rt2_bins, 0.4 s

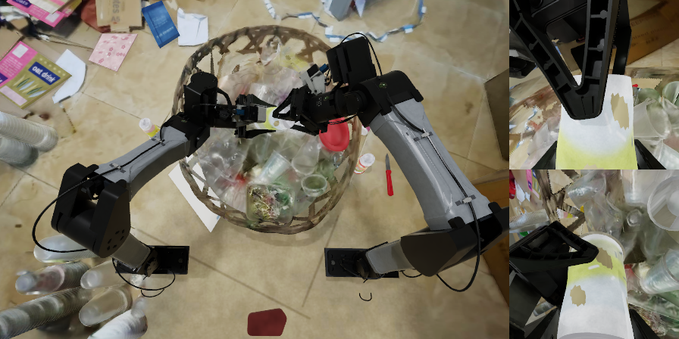R 347 -62 433, 10 70 -70, -12 -69 -71, 55. L 363 -34 399, 5 -98 -20, -93 3 -36, 58. Camera 82 2 964, 25 1 -97, 1 -100 -1

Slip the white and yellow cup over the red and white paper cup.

0 128 128 127 127 128 127 104 127 127 127 128 129 127 101
